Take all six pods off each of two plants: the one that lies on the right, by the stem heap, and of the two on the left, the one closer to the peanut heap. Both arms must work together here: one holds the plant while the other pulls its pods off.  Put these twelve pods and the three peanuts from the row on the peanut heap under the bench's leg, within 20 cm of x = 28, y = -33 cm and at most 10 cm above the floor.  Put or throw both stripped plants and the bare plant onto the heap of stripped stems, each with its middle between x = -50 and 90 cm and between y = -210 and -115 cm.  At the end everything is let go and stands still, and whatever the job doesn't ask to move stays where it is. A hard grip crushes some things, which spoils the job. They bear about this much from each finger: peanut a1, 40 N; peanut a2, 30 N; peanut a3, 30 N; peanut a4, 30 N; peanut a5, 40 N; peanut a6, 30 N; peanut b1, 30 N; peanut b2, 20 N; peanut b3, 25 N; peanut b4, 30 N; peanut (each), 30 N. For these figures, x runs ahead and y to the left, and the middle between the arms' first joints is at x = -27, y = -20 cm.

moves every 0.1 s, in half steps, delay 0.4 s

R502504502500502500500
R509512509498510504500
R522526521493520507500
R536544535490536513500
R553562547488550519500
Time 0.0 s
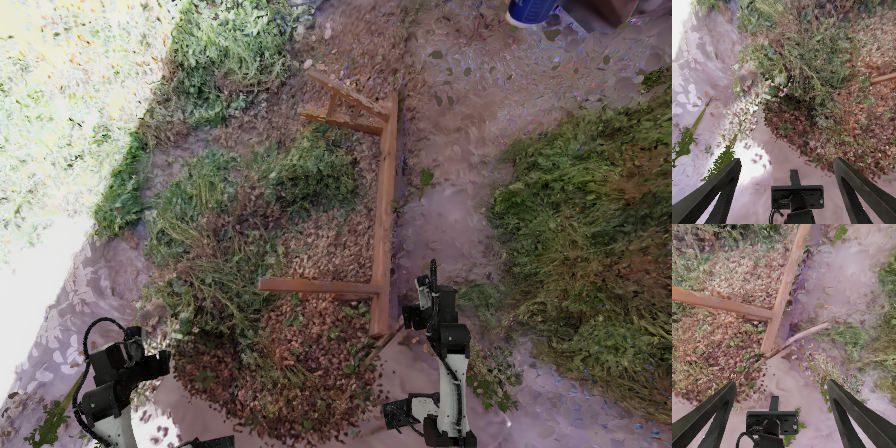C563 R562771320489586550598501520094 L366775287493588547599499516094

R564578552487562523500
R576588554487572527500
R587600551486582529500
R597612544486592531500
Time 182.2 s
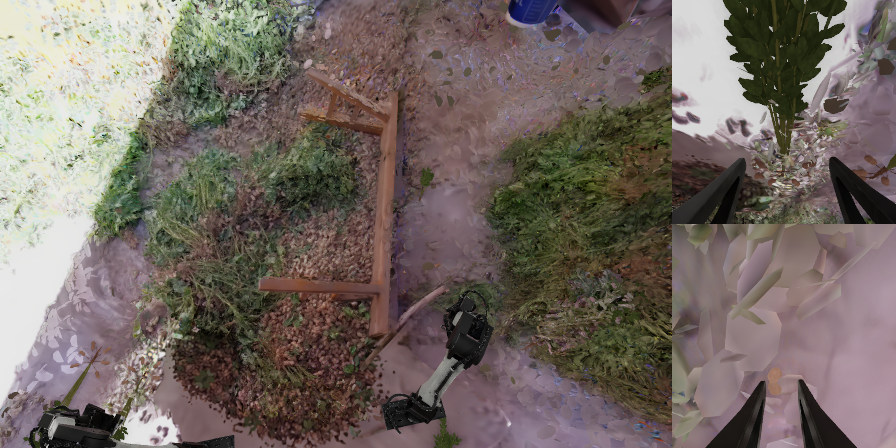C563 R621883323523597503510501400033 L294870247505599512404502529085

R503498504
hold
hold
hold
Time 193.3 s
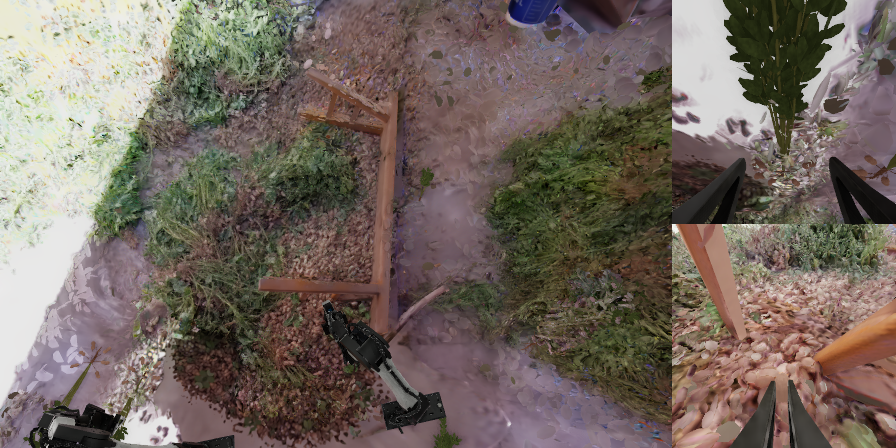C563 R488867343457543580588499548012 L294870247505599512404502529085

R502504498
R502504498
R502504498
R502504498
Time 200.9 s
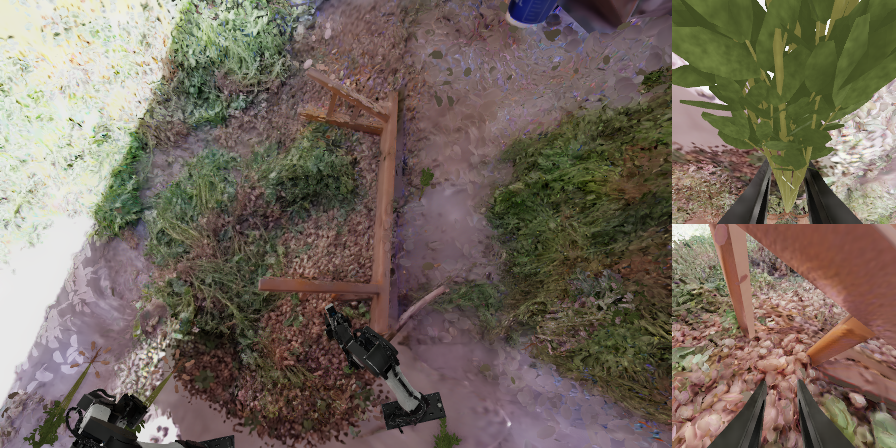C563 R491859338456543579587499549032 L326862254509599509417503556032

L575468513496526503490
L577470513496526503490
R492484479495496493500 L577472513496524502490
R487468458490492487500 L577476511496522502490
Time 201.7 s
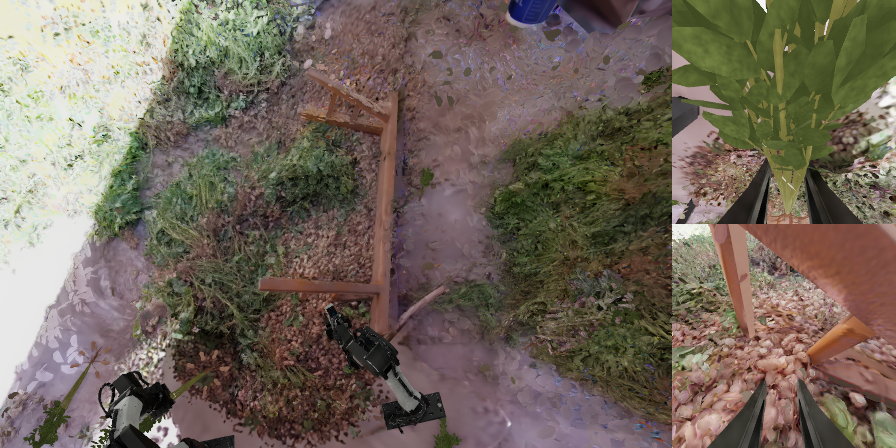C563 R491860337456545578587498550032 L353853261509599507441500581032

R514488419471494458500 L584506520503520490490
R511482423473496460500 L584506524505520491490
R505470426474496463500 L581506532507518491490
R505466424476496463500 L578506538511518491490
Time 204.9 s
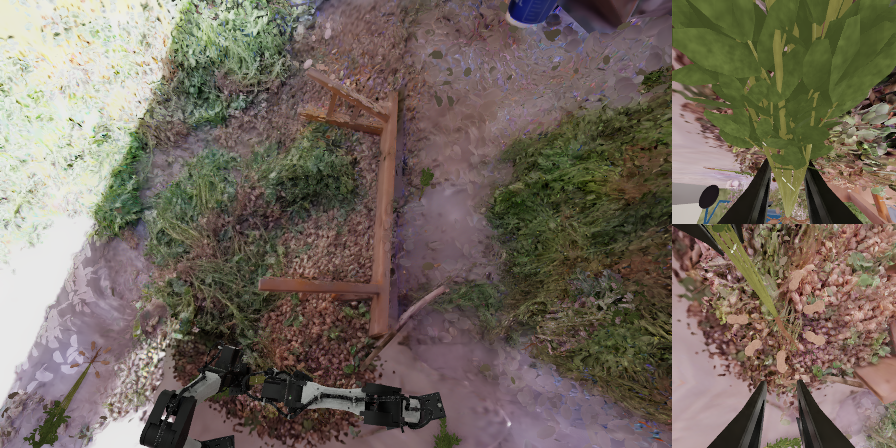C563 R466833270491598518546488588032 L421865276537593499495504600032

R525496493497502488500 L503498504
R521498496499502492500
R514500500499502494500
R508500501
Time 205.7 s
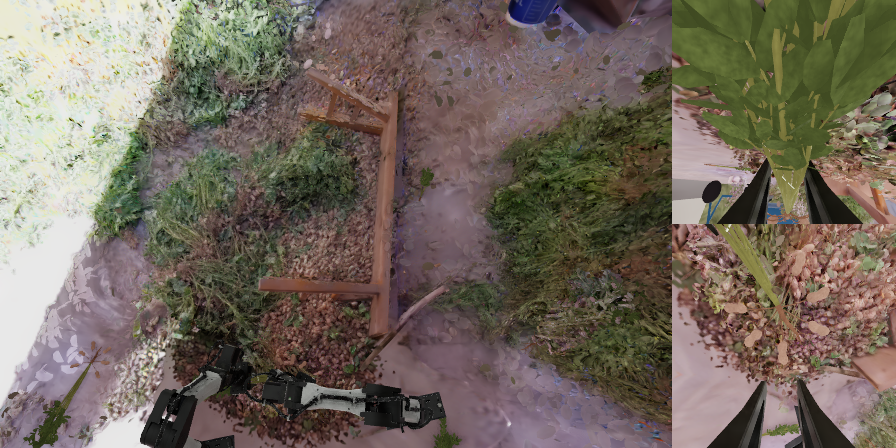C563 R470832268498599516547486587032 L423865277541591499496503600032

L496500502
hold
hold
hold
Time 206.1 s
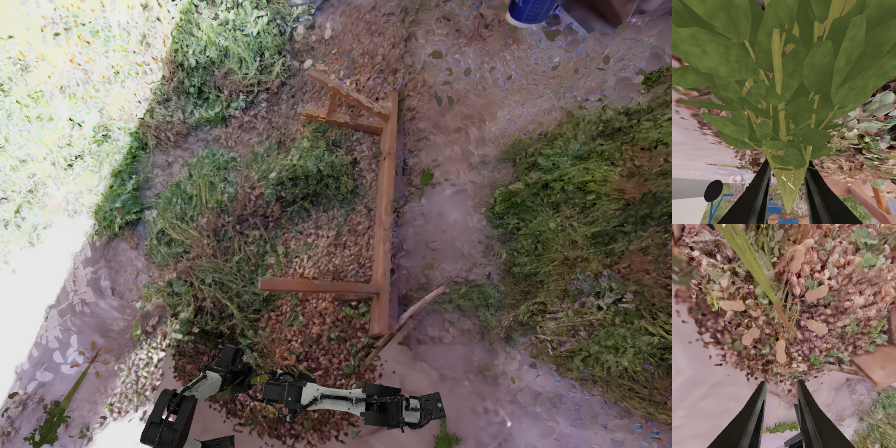C563 R471832268499599516546486587032 L423865276541591499497503600032

hold
L496502498
L496502498
L496502498
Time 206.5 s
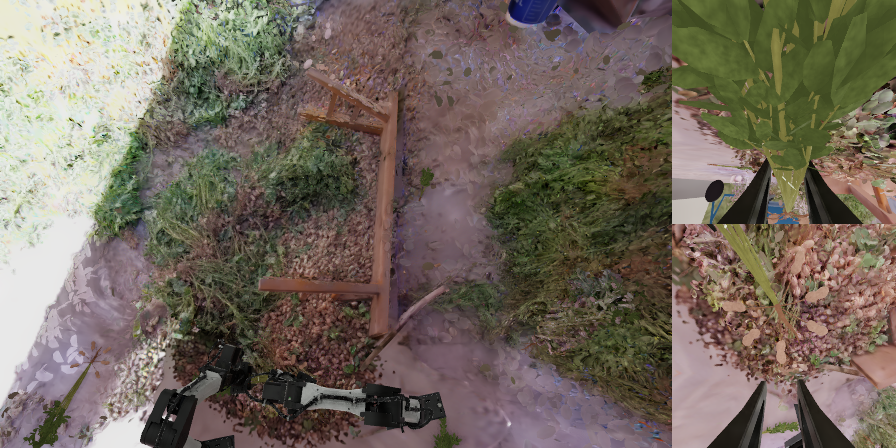C563 R470832268499599516546486587032 L423865277541591499497502600032

L496502498
L496502498
L496502498
R500508502 L496502498
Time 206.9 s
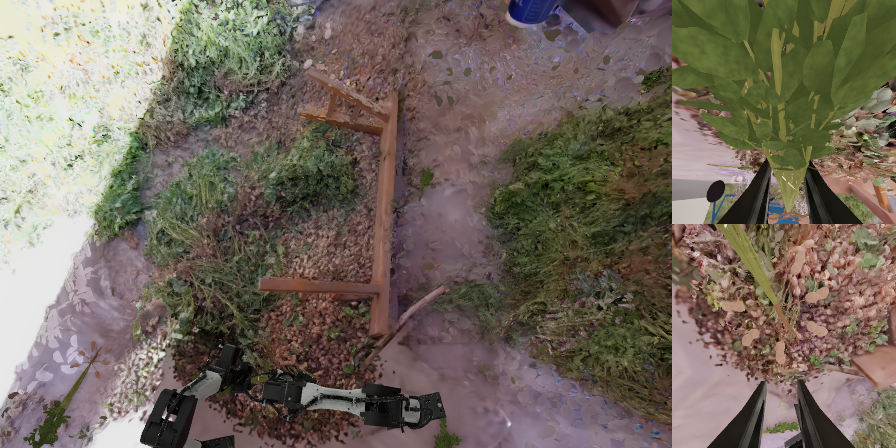C563 R470832268499599516546486587032 L423865277541591499498502600032

R500516502 L496502498
R499538506500496500500 L496502498
R501560508 L496502498
R507580509498494498500 L496502498
R509586511498492498500 L496502498
R505572513498494500495
R499558512500494502495
R497542510500494502500
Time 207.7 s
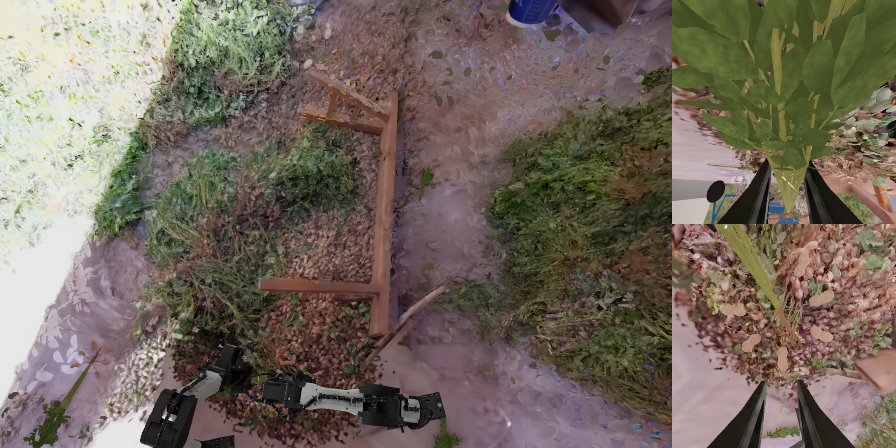C563 R470836268498599516546487588032 L423865277541591499498502600032

R501534508
R505526507
R509522505
R512520503
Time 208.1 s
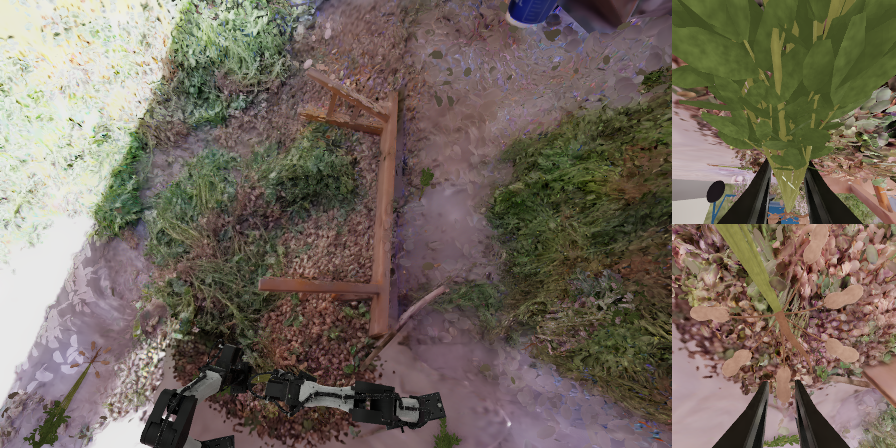C563 R470845269500599515545487588027 L423865277541591499498502600032

R514518504
R516518504498498496495
R516516504498498496495
R516516502498498496494
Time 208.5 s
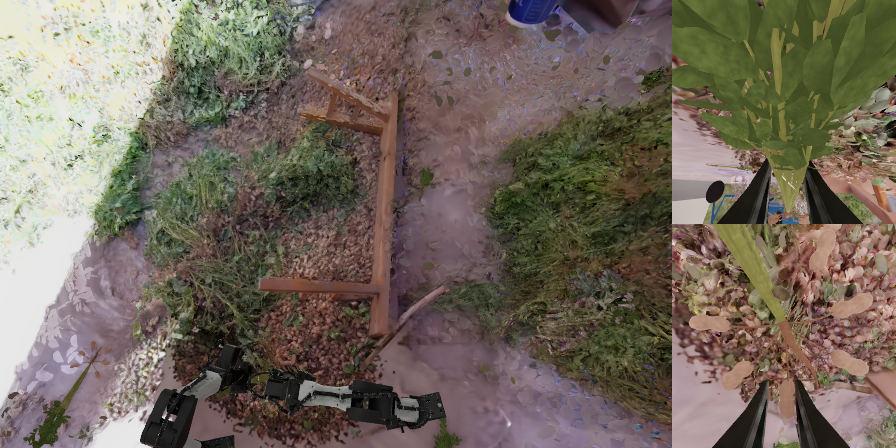C563 R469848270498599515545487589027 L423865277541591500498501600032

R514514502500498496494
R506508501500498498494
R502502500500498500494
R500500500500498502494
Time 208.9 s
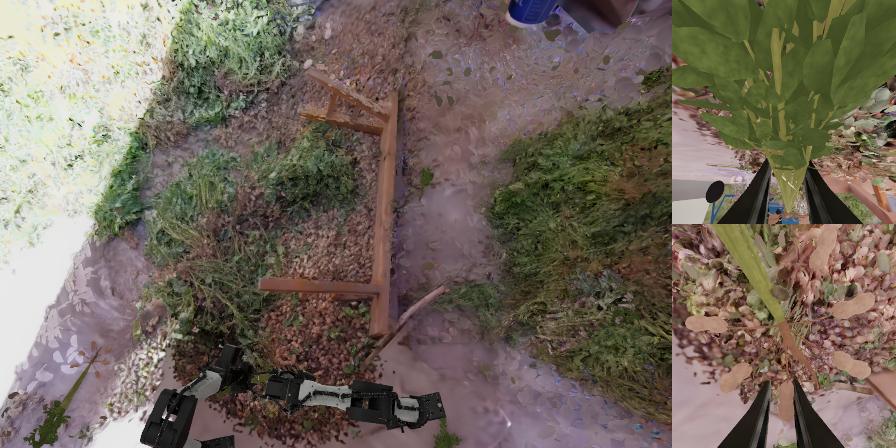C563 R469849270498599515545487589022 L423865277541591500498501600032

hold
hold
R498496498
R500494498 L500500496
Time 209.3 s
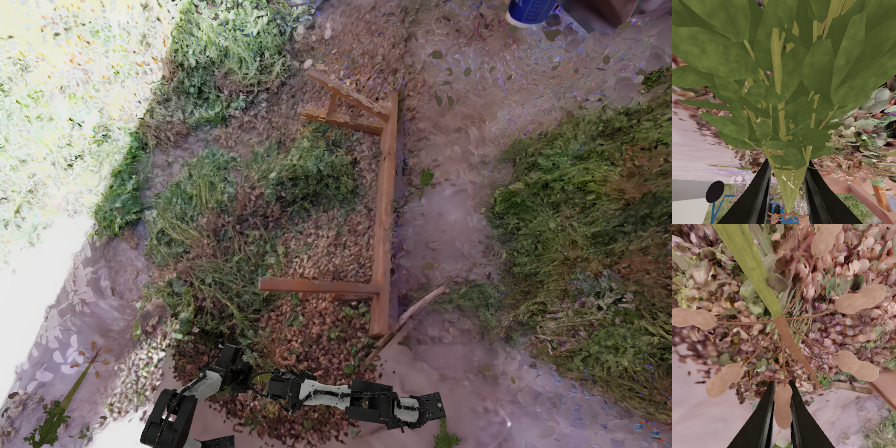C563 R471850271499599515544487589013 L423865277541591500498501600032

R504494497 L500500496
R509492493
R517490490
R524484489
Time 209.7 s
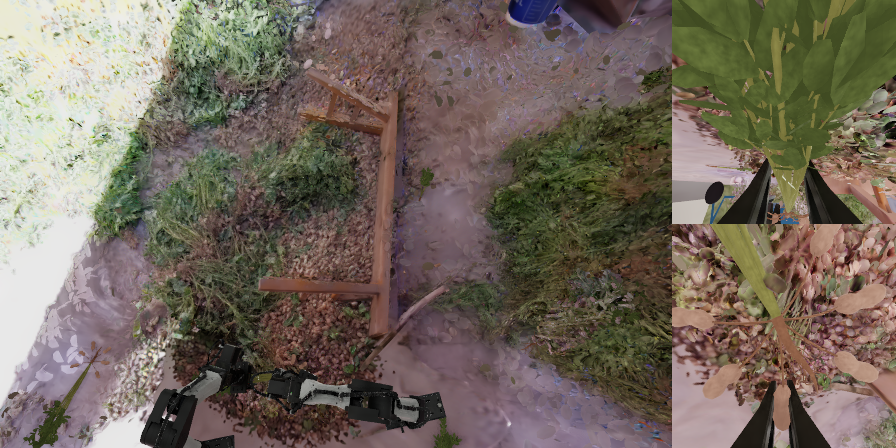C563 R471851271499599515544487589011 L423865277541591500498501600032

R530480487 L502498496
R532478486 L502498496
R532480486499502494500
R526476487
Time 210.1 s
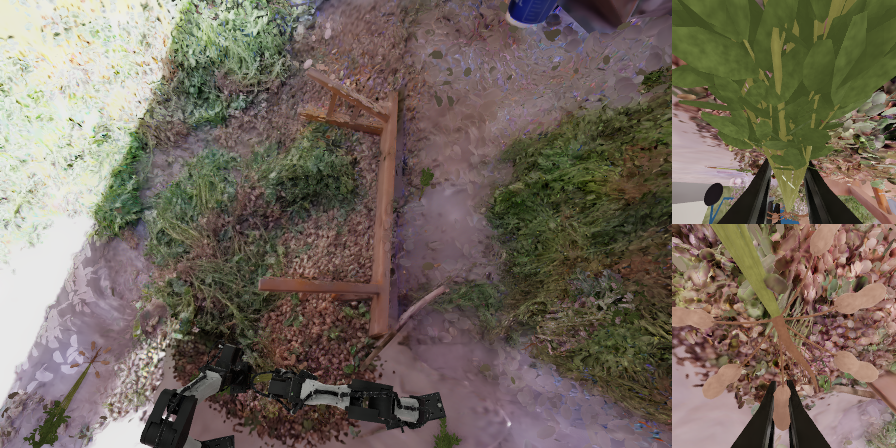C563 R471852271497599515544487589011 L423865277540592500497501600032

R518470488
R516470488
R511470489
R509474493
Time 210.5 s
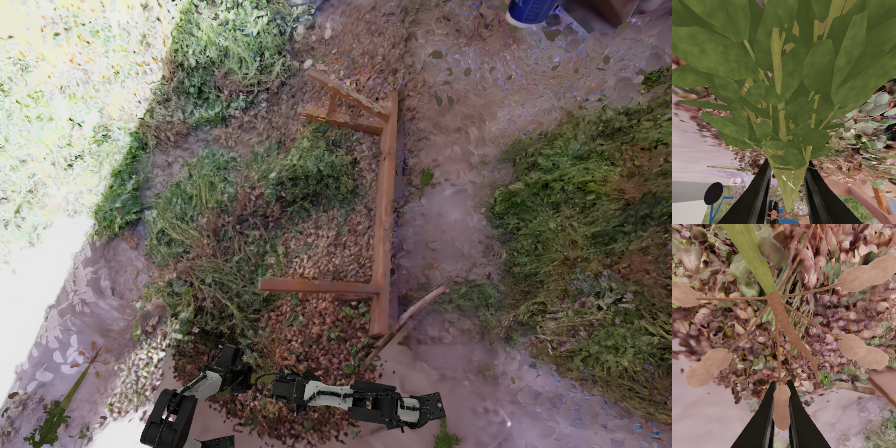C563 R474852270499599515543487589011 L423865277540592500497502600032

R507476495
R505476495
R505474495
R505474495
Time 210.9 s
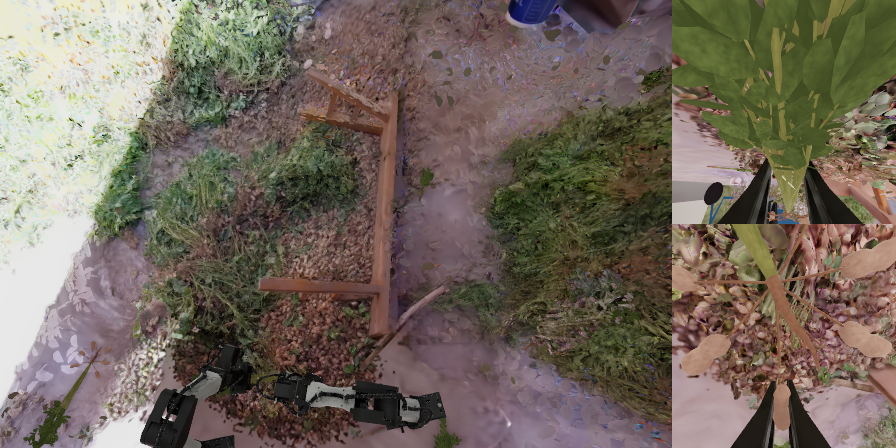C563 R476851269499599515542487590011 L423865277540592500497502600032

R505478495
R502488496
R502498498
hold
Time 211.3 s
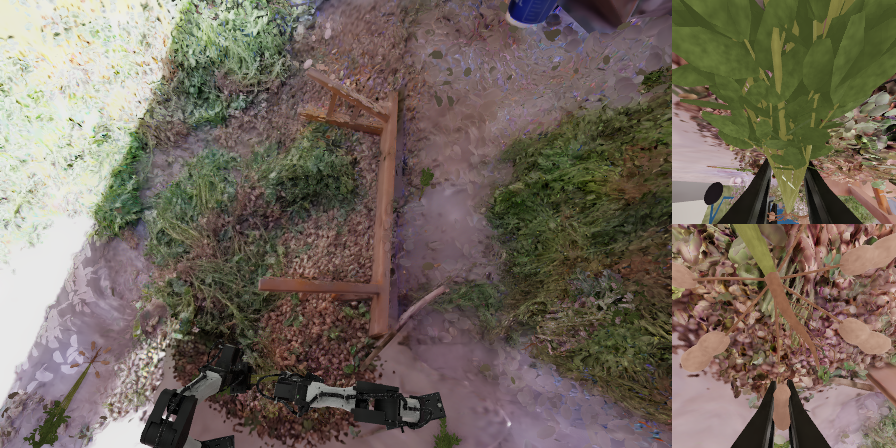C563 R476850268499599515543487589011 L423865277540592500497502600032

hold
hold
hold
R505502511505502507500
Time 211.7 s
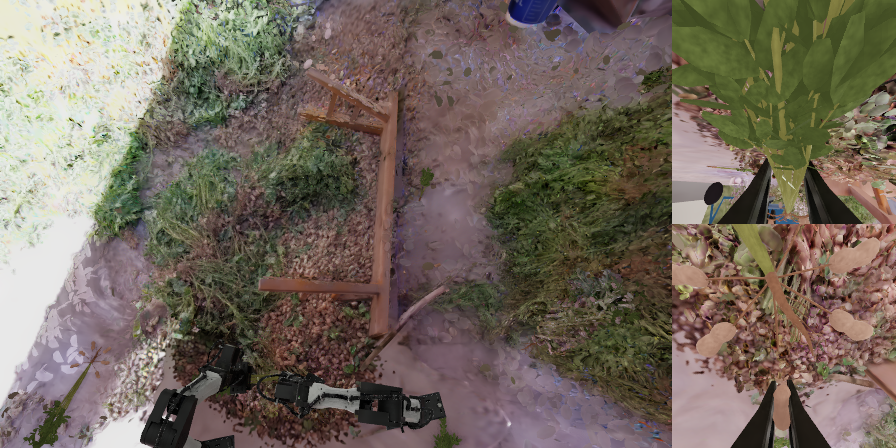C563 R477848268499599515544487589011 L423865277540592500497502600032

R512504520509506511500
R523506539517512522500
R521500561526518535500
R512494580535522547500
R499492595540524553500
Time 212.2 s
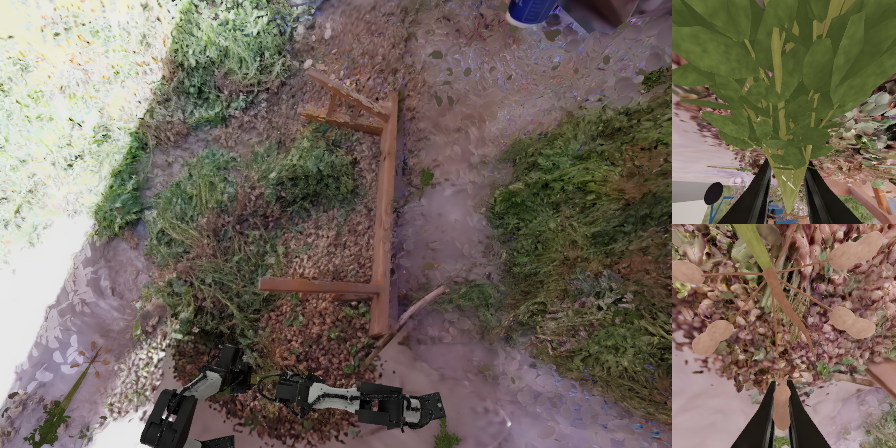C563 R478849268500599515544487589011 L423865277540592500497502600032

R486490601542524555500
R477488604544524556500
R471484609545526558500
R470480613545526558500
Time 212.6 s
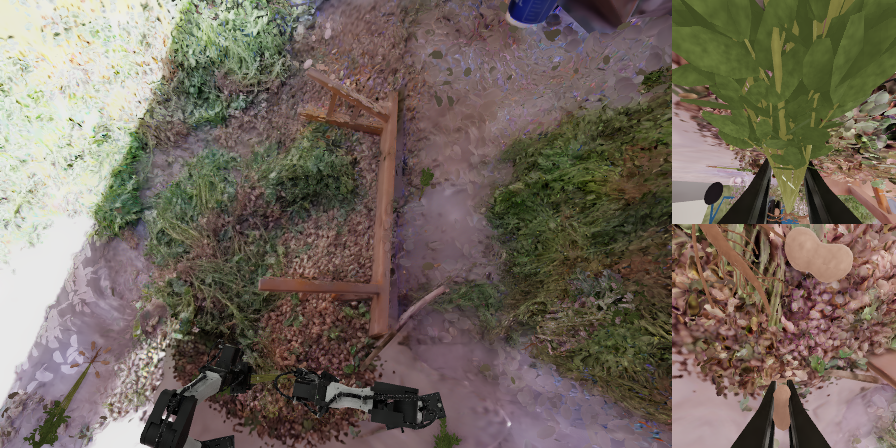C563 R488851272493597522551485585011 L423865277540591500497502600032

R465476619547524558500
R461470622547524558500
R457468626548522556500
R461474624546520552500
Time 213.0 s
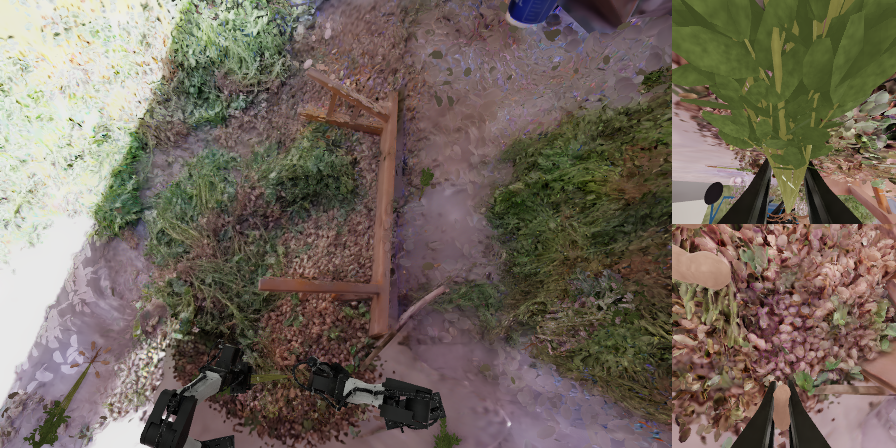C563 R492855283478590537563484576011 L423865277540591500497502600032

R467478623545520546500
R467474621545518544500
R465468621543516544500
R469466619541516541500
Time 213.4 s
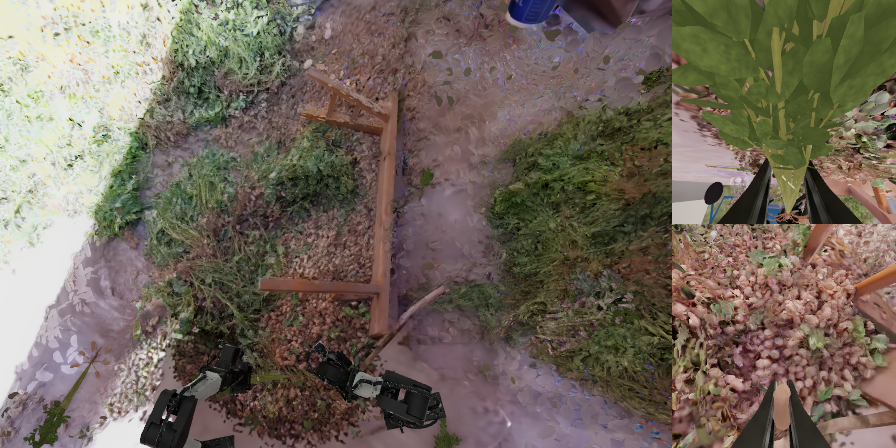C563 R491855295466579552574488566011 L423865277540591500497502600032

R469462621540514539500
R463458620538512539500
R463456618534508534500
R470462611531504530500
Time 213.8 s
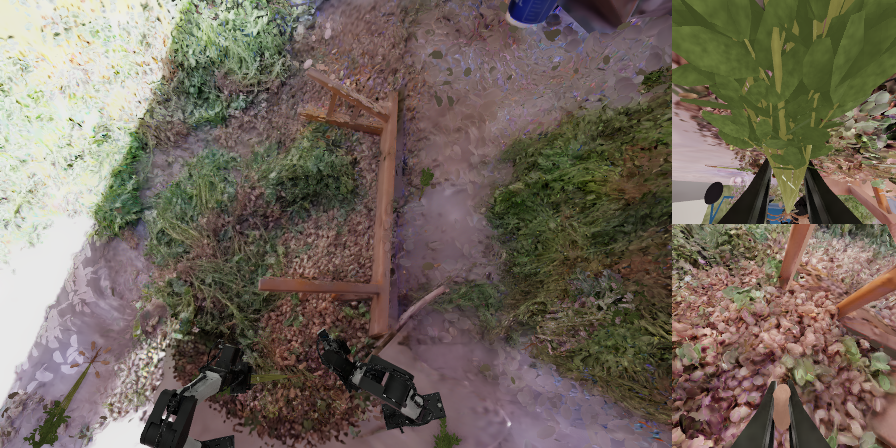C563 R490859312461564566582493556011 L423865277540591500497502600032

R476466580524500521500
R476486564520498517500
R473498553517498512500
R476504545515498510500
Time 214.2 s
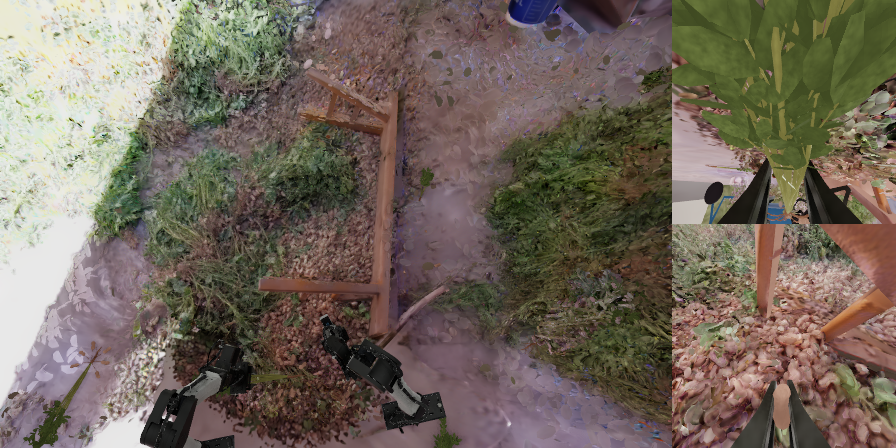C563 R489859325460553574587497549011 L423865277541591500497502600032

R483504542515498510500
R485500539515498510500
R483502538515498510500
R484498536515498508500
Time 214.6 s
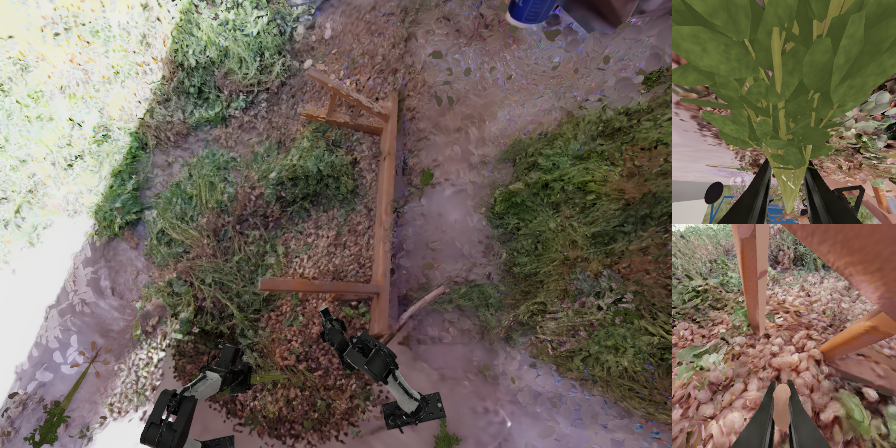C563 R486860335458548578588499548011 L423865277541591500497502600032

R486494533515500508500
R486494531515500508500
R488496531513500510500
R488498531513500508500
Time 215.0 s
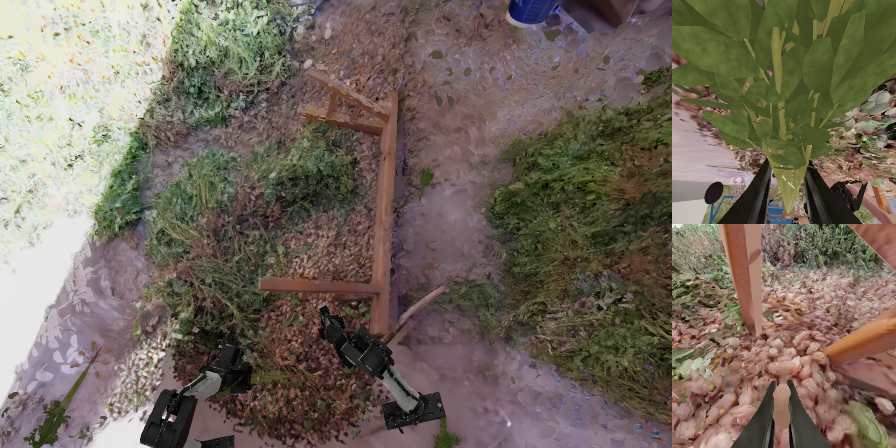C563 R486864338458547577588500548011 L423865277541591500497502600032

R490494529513500508500
R493490527513500508500
R495488524513500508500
R495486522513500508500
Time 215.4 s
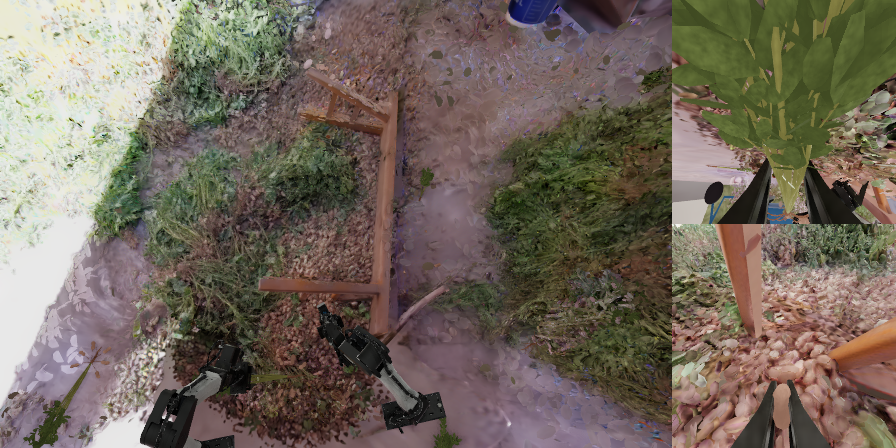C563 R484866339458547578588500548011 L423865277541591500497502600032

R495486522513500508500
R495486522513500508500
R496486520513500508500
R496484514509500507500
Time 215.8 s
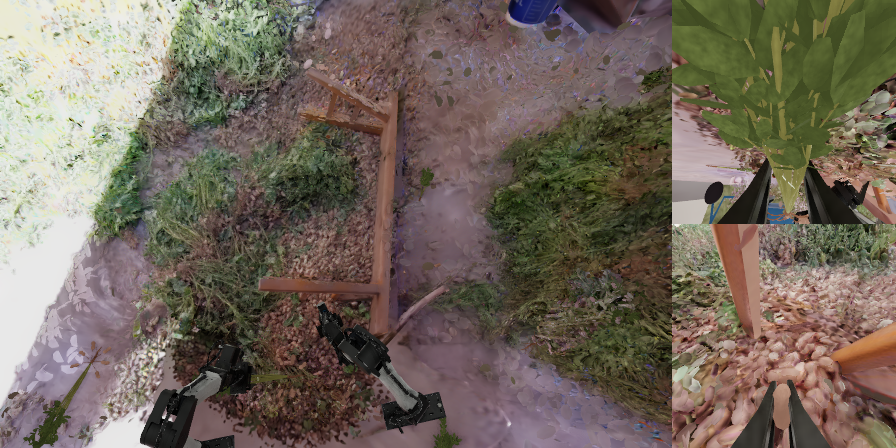C563 R484867340458547578588500548011 L423865277541591500497502600032

R495484507507500505500
R493486505505500505500
R496490503
R496494502
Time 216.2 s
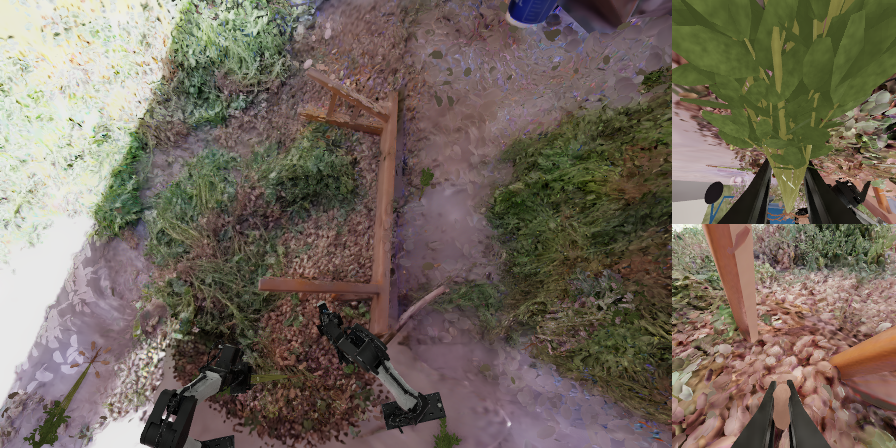C563 R484867342457544579588500548011 L423865277541591500497502600032

hold
hold
hold
R500502498500500500521
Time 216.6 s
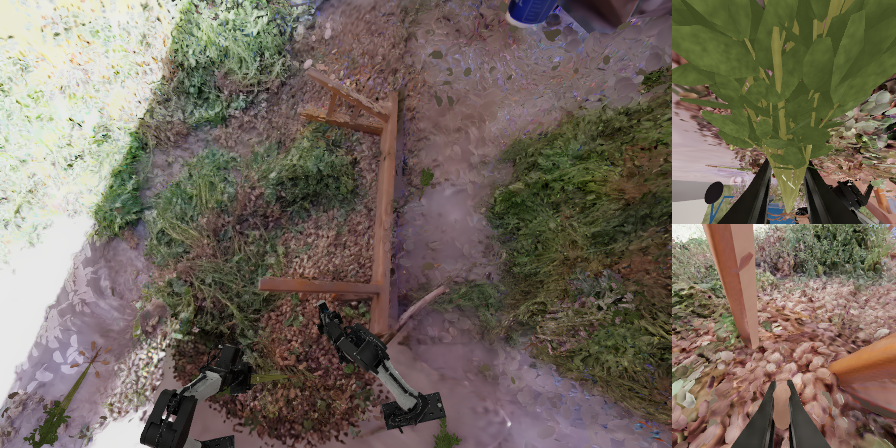C563 R483865343456541580588500548011 L423865277541591500497502600032

R500500498500500500521
R503492492500500500511
R505484489
R513464475
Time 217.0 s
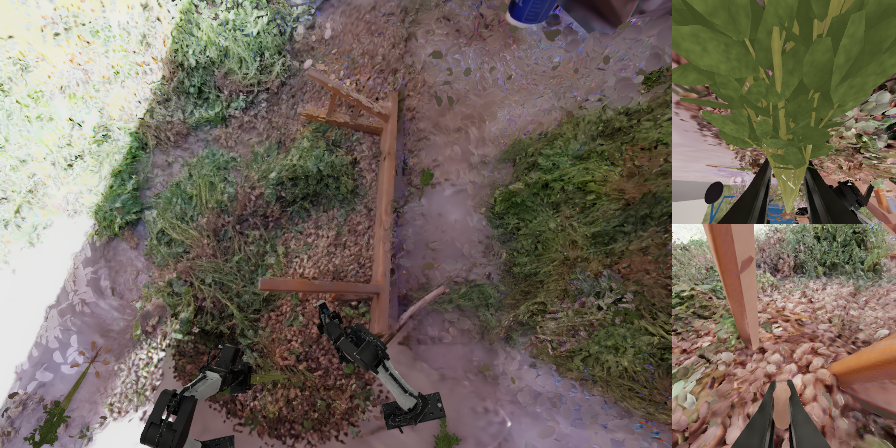C563 R483865343456540580588500548016 L423865277541591500497502600032

R523442462
R515424456498490498500
R501418456498480498500
R494442451495468491500
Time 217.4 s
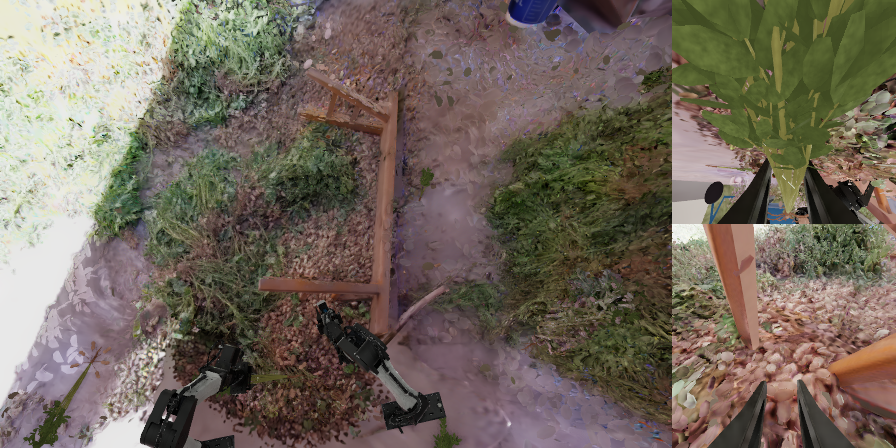C563 R484866343456541580588500548032 L423865277541591500497502600032

R491472442490456483500
R490490436487448478500
R486492432485444476500
R490488434485442476500
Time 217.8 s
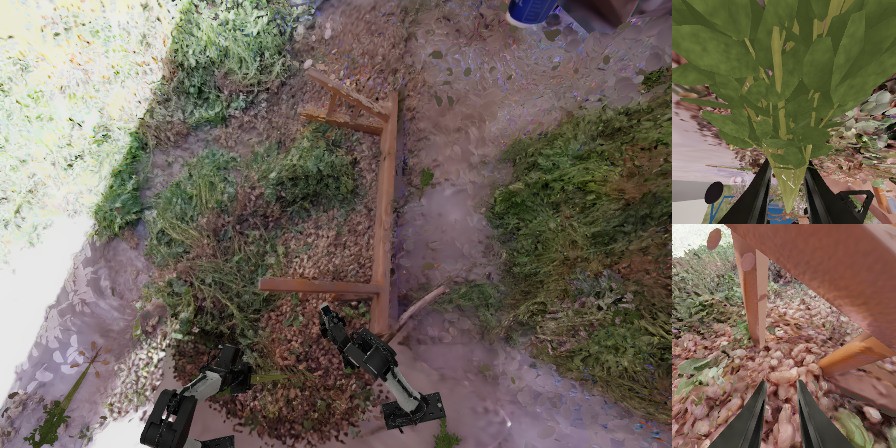C563 R485855338453540578586500552032 L423865277541591500497502600032

R492488433485442476500
R495492427483442476500
R495498423481440476500
R493496425481440476500
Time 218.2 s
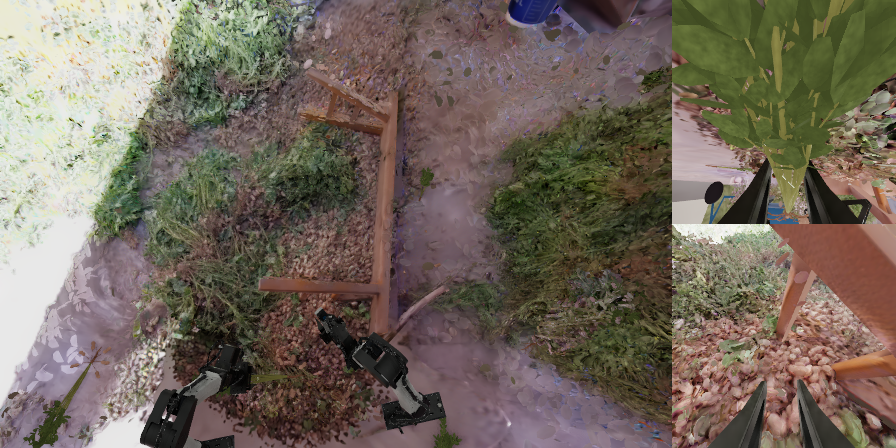C563 R482851331439547564571496570032 L423865277541591500497502600032

R491488428483440478500
R488480430484440480500
R491478428484440482500
R495480425482440480500
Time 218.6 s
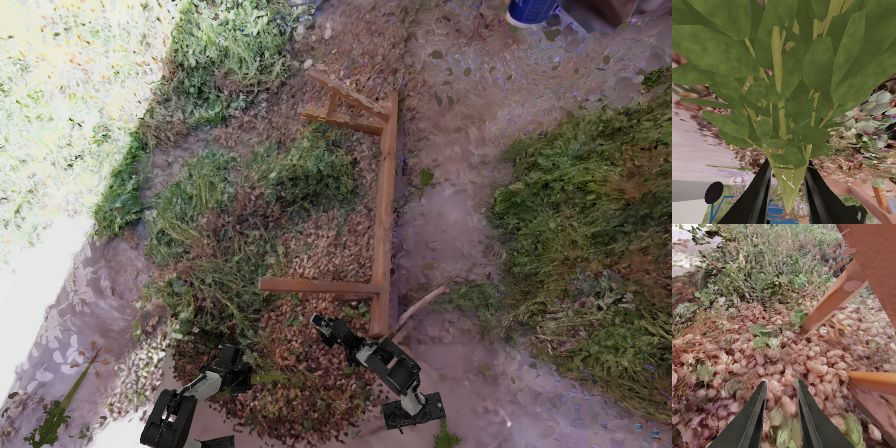C563 R481849324431555547553494585032 L423865277541591500497502600032

R499480423482440480500
R501478422480440479500
R504474418480440479500
R504474414480440479500
